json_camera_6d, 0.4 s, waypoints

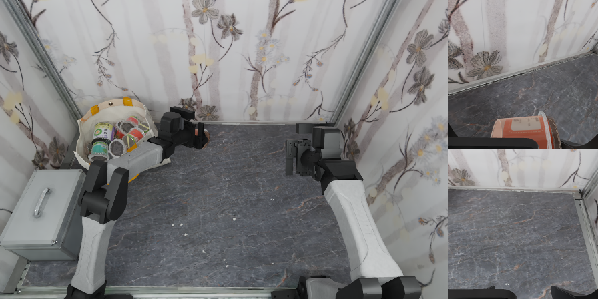R 234 54 813, -4 -17 99, 100 -3 3, 74. L -100 -42 1053, 53 -30 79, 84 28 -46, 61. Camera 895, 2 -62 -78
{"right": {"position": [0.234, 0.054, 0.813], "rotation": [-0.025, -0.986, -0.168, 0.999, -0.030, 0.031], "gripper": 0.074}, "left": {"position": [-0.100, -0.042, 1.053], "rotation": [0.088, -0.911, -0.402, 0.843, 0.284, -0.457], "gripper": 0.061}}

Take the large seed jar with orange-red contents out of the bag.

{"right": {"position": [0.234, 0.054, 0.813], "rotation": [-0.025, -0.986, -0.167, 0.999, -0.030, 0.031], "gripper": 0.074}, "left": {"position": [-0.083, 0.003, 1.098], "rotation": [0.051, -0.919, -0.391, 0.830, 0.257, -0.495], "gripper": 0.020}}
